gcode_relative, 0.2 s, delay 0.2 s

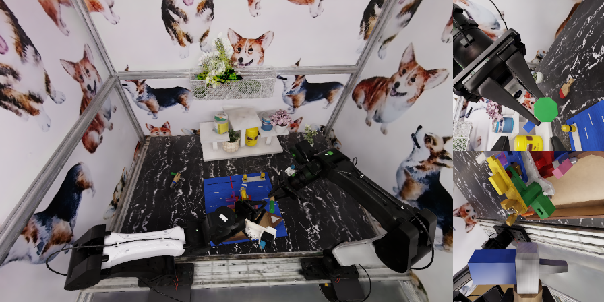R 193 -96 227, -12 67 -73, -41 -70 -58, 16. L 139 -45 257, 50 -84 -19, -34 1 -94, 32. Camera -145 74 863, 66 -1 -75, -3 -100 -2

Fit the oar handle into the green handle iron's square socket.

T1 G91 G1 X0.4 Y-0.4 Z-0.3 A0.0 B0.0 C0.0 S0.0
T2 G91 G1 X0.2 Y0.0 Z0.3 A0.0 B0.0 C0.0 S32.0
